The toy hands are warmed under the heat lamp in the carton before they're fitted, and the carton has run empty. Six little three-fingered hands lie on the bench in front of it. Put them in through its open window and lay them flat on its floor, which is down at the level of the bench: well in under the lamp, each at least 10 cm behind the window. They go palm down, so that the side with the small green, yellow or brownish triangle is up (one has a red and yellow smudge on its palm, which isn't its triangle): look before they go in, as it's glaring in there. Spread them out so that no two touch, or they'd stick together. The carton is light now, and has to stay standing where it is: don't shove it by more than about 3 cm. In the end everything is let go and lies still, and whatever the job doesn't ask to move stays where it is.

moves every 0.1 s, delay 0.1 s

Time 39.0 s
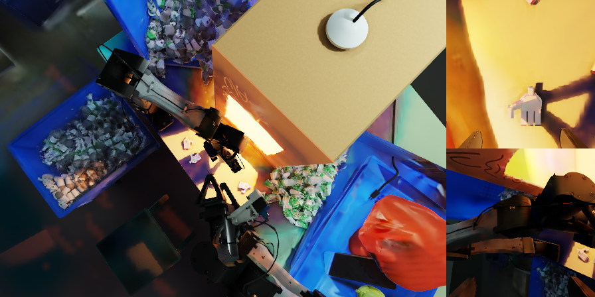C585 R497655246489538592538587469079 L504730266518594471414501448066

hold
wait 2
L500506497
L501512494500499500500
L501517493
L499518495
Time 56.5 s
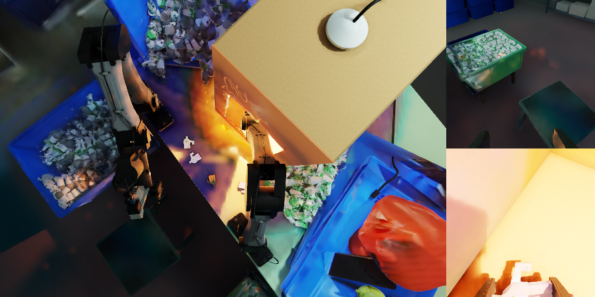C585 R537735333524563573596494473046 L443698215509537408400498490054

R501507503 L493494494502502498500
R502507503 L493494494502502498500
R502507502 L492494493501503498500
R502508502 L493494494501503498500
R502508502 L493495494502503498500
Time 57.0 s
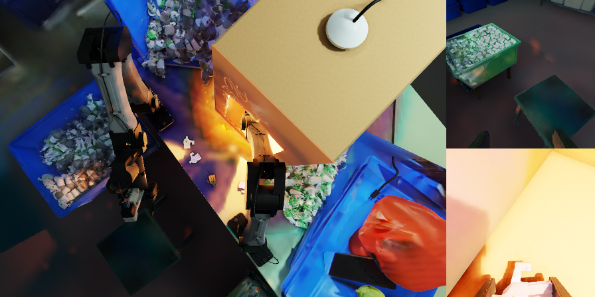C585 R537736333524563574596494473046 L439700214505541409400499494054

R502509501 L493495494502503498500
R502508501 L495493494
R502507501 L498492495
R502507500 L499492495
R502507500 L500492495
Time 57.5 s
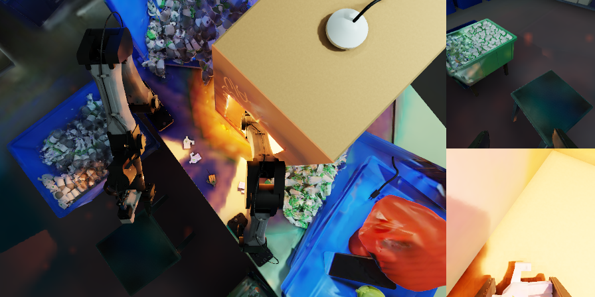C585 R537737334524563574596494473046 L436701214503544410400499496054

R502506500 L500492495
R502504499 L501491495
R501502500 L501493496
L500496498
hold
